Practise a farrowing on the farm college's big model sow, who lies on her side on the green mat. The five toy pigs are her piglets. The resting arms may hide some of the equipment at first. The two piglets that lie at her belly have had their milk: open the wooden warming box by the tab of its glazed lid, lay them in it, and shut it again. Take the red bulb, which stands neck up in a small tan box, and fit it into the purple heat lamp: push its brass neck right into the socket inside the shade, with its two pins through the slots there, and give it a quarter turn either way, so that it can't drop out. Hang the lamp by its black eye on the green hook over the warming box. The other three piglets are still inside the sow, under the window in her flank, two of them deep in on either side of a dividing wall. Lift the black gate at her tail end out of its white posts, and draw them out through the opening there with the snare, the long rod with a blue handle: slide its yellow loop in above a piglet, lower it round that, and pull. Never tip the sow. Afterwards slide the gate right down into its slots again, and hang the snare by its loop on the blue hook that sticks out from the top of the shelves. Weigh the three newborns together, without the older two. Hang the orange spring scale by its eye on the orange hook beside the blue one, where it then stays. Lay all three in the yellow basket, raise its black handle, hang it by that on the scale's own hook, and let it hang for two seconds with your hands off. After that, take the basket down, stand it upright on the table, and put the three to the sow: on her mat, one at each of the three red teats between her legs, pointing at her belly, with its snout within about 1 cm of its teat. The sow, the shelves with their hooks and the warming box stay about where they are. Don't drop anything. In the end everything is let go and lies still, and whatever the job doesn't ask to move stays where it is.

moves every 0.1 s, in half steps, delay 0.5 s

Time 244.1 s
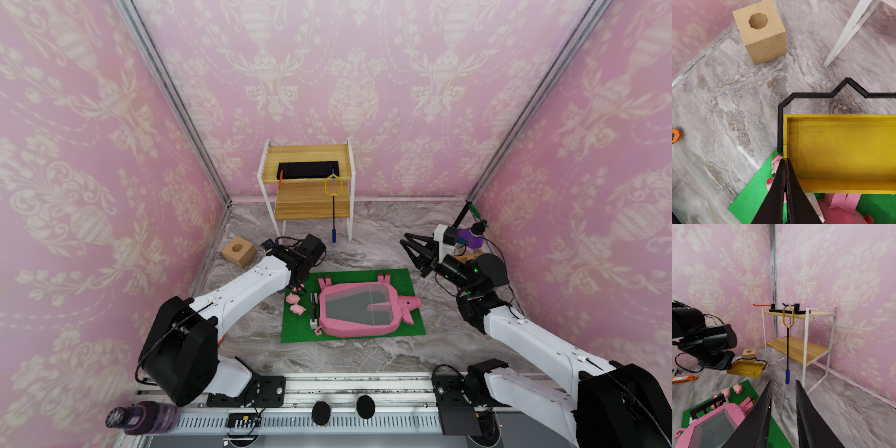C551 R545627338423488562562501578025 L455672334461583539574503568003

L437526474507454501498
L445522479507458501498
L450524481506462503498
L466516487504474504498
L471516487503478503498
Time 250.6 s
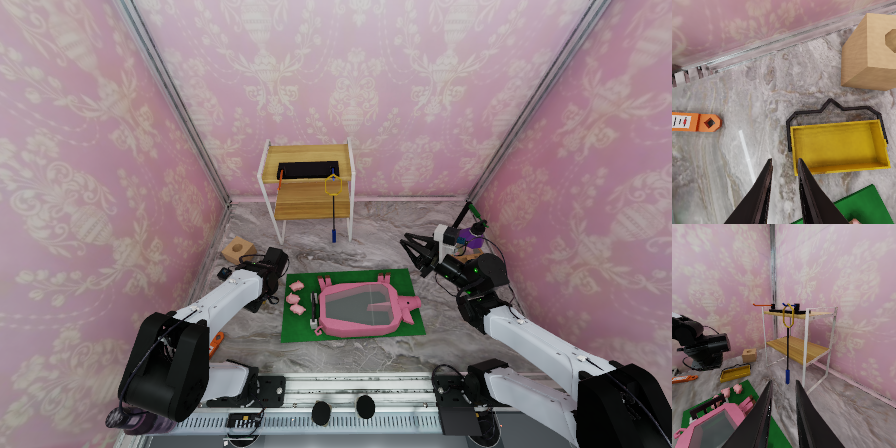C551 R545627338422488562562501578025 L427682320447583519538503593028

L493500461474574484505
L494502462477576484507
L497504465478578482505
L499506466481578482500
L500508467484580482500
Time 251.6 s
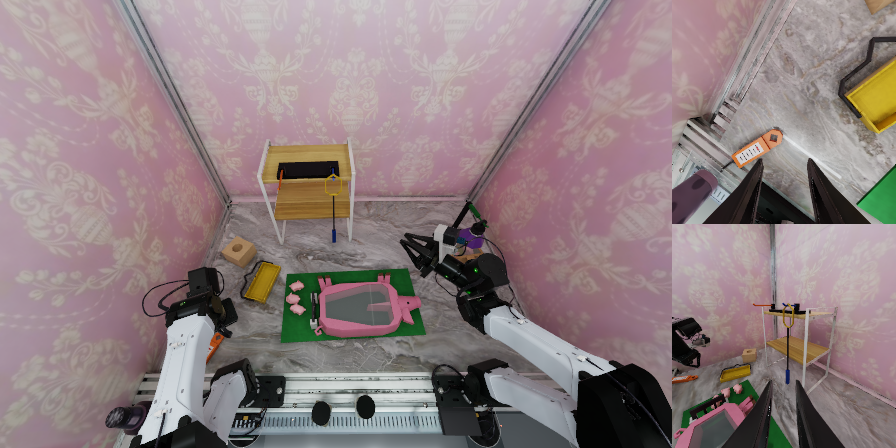C551 R545627338422488562562501578025 L412679300471594517584517551046

L488500495501574487506
L487496499504570490500
L486496501505564491500
L487496502505558491500
L487496505507550493500
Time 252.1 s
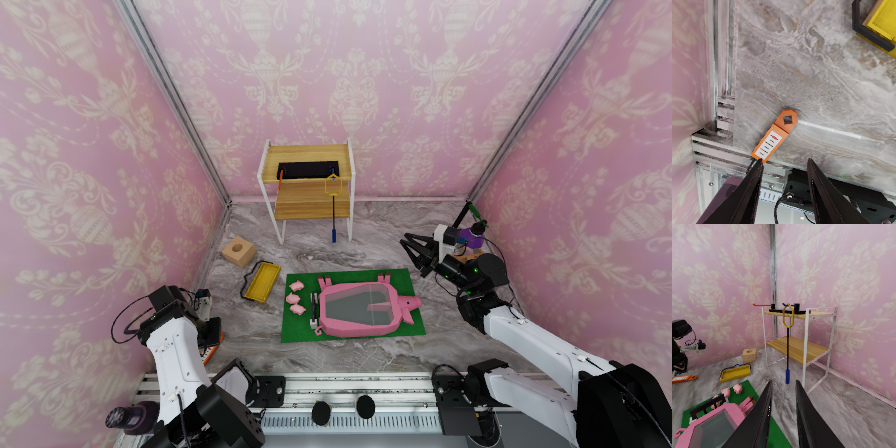C551 R545627338422488562562501578025 L408682289488599509598510517048

L493494513511540494500
L495492514511534494500
L495492514510530495500
L495492514510526495500
L495494512510524495500
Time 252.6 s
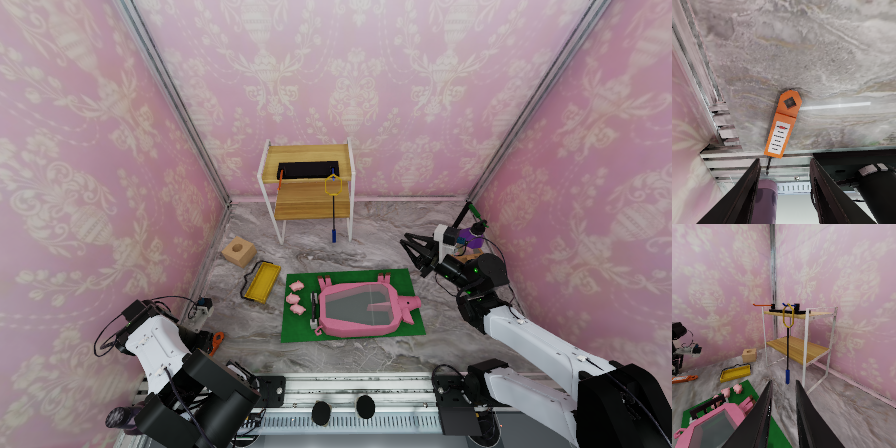C551 R545627338422488562562501578025 L404684283498600504599502486052

L495494509510522495500
L495494512510520495500
L496494513511518497500
L496492516510514498500
L499492516511510500500
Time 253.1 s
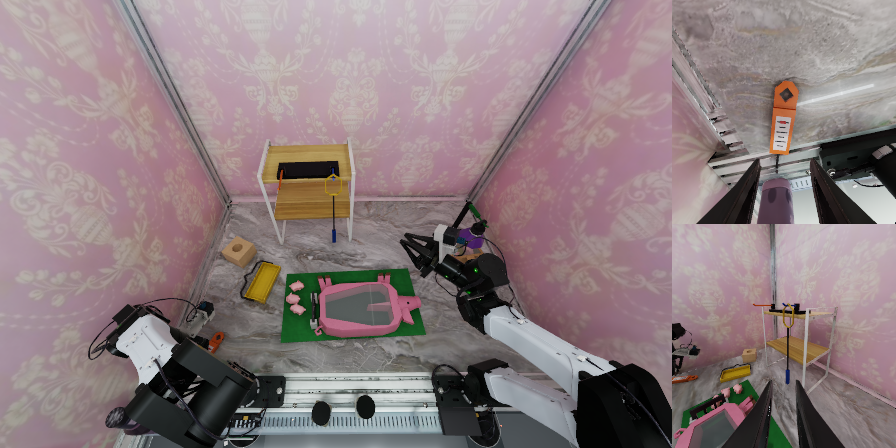C551 R545627338422488562562501578025 L402685281502600502596499471052

L499492518511508500500
L499492518511508500500
L501492517511506500500
L499492518511506500500
L499492518511506500500
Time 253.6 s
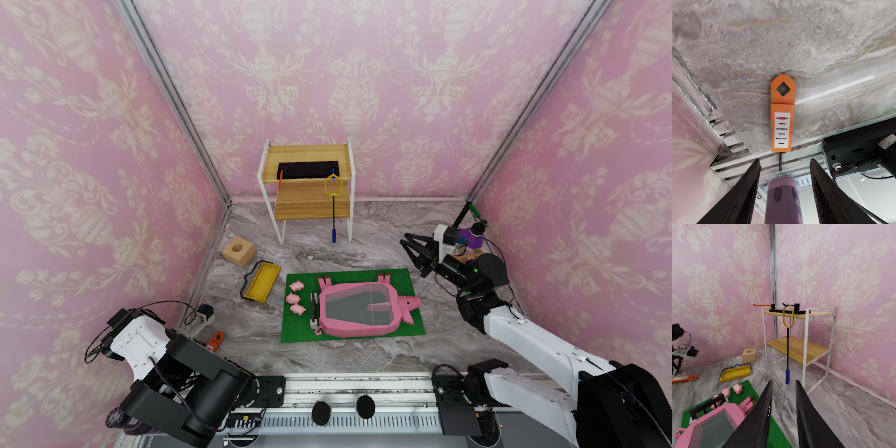C551 R545627338422488562562501578025 L401685280504600501593497464052

L499492518511504500500
L501492517510504498500
L499492518511504500500
L499492518511504500500
L499492518511504500500
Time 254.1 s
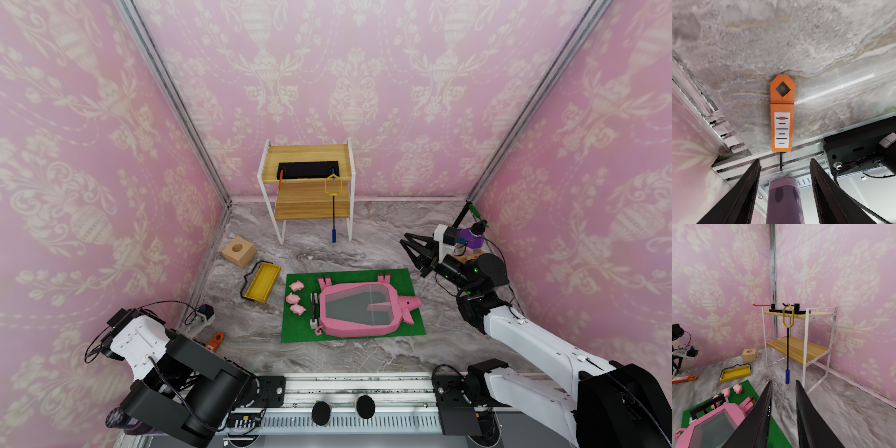C551 R545627338422488562562501578025 L401685280504600501593497463052

L499492518511504500500
L499492518511504500500
L501492517510504498500
L502494515510504498500
L503496511507502498500
L503498508506502497500
L503498508
L503498506
L503500506
L503500506
L503500506
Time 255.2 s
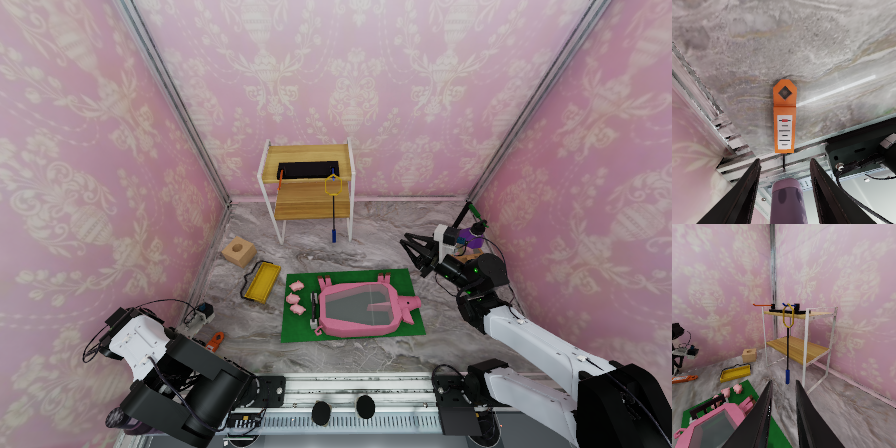C551 R545627338422488562562501578025 L401684281504600503592498461052

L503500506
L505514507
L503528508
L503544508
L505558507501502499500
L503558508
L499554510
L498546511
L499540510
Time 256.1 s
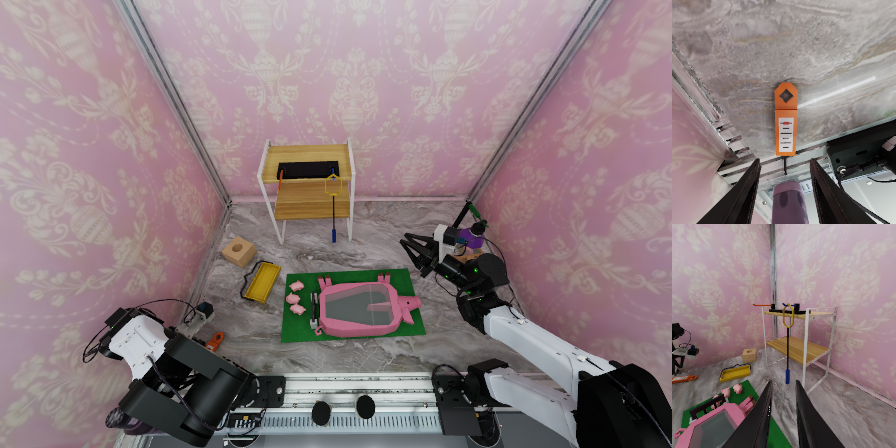C551 R545627338422488562562501578025 L400686282504600505592498461052

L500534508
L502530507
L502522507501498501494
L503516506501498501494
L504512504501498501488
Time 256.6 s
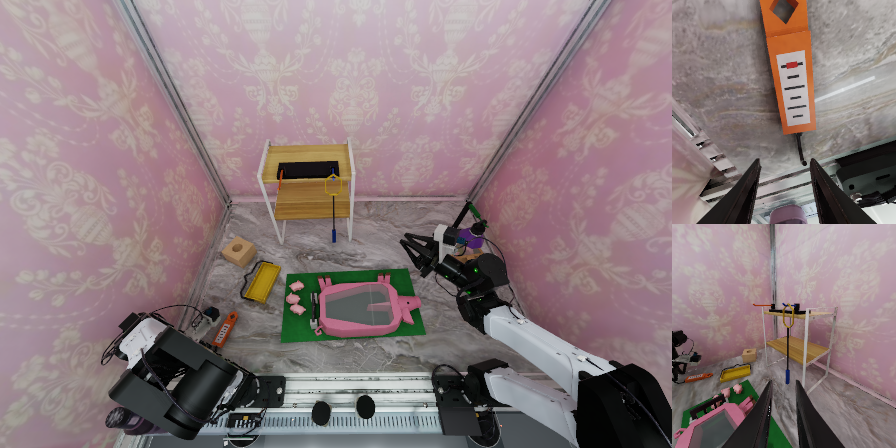C551 R545627338422488562562501578025 L401695282506600504592496460052

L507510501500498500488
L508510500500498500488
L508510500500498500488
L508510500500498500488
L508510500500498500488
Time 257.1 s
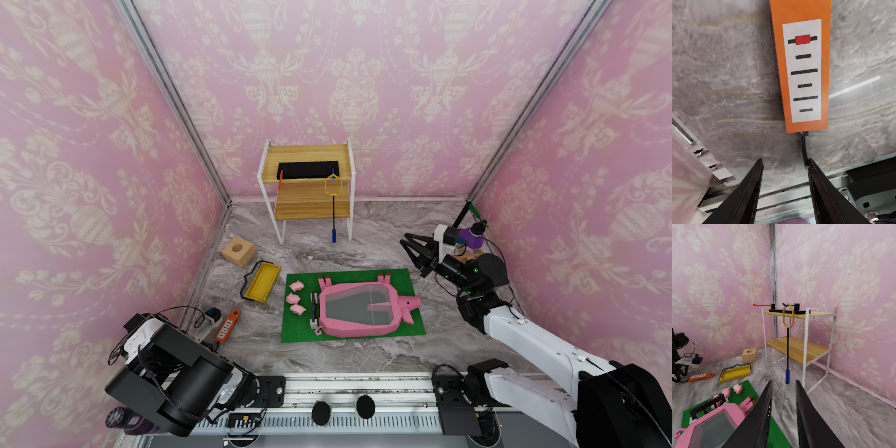C551 R545627338422488562562501578025 L400698283504600505591498460045

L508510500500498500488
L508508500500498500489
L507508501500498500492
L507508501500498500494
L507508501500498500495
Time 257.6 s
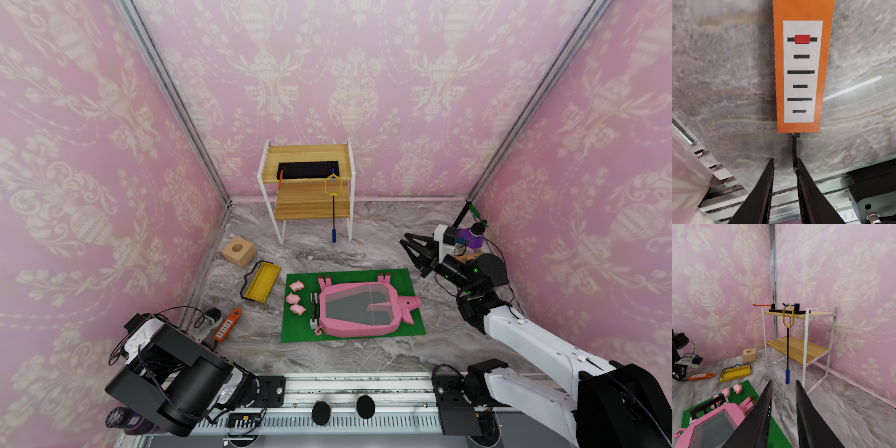C551 R545627338422488562562501578025 L400698283504600505591498460022

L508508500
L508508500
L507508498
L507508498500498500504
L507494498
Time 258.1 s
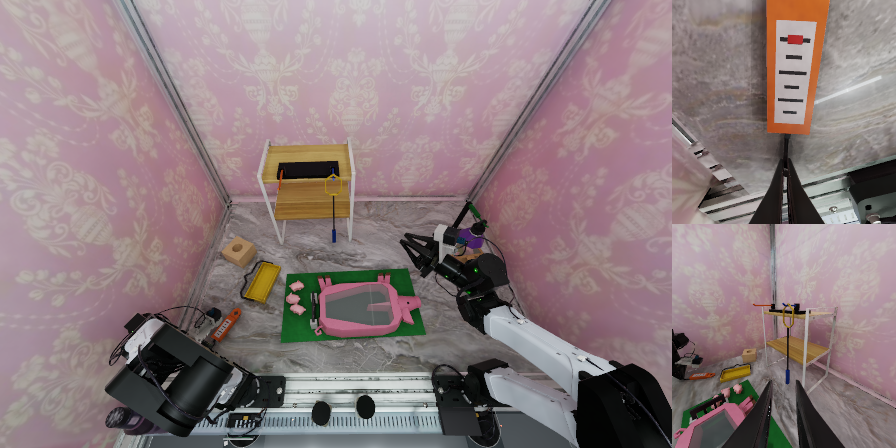C551 R545627338422488562562501578025 L400698283504600505591498459005

L507478498
L507450501
L506422503
L516406515510496498500
L536406523518494492500
L564420537531492485500
L578428554539490482500
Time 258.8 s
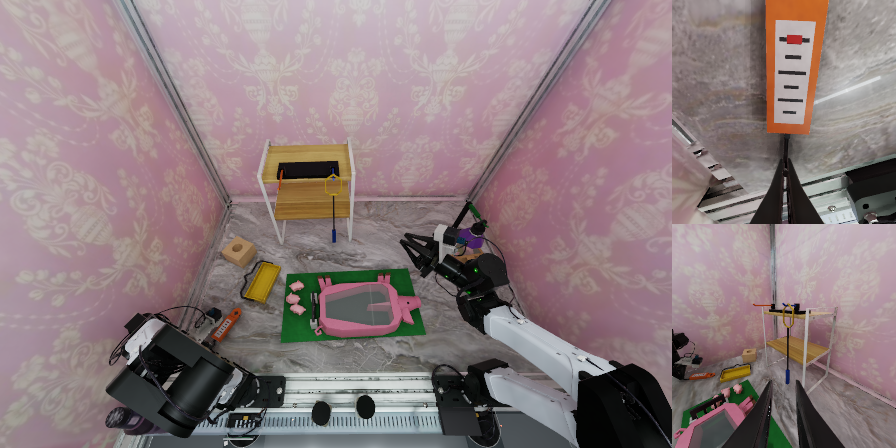C551 R545627338422488562562501578025 L401697283504600505591498460004

L586432566547488481500
L585428573553486481500
L579426576556484481500
L577426579557484479500
L574426579557484479500
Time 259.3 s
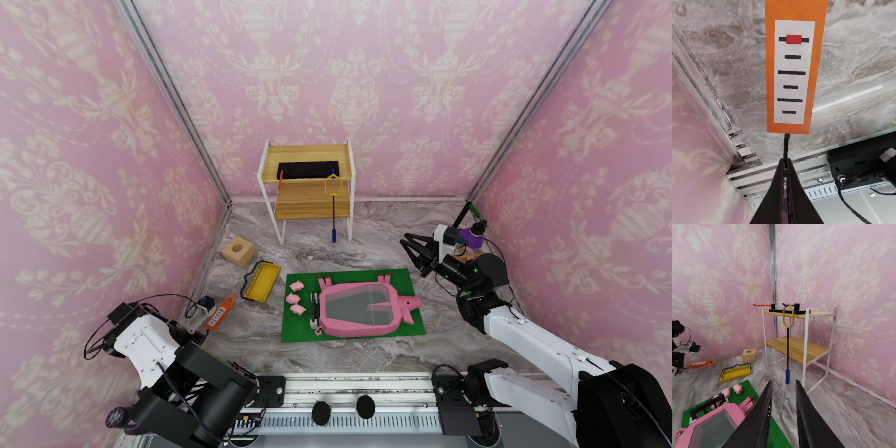C551 R545627338422488562562501578025 L403681288502599515592504461004

L574428579556482478500
L568428582557482479500
L563430583559480478500
L556426584560478479500
L550418587562474481500
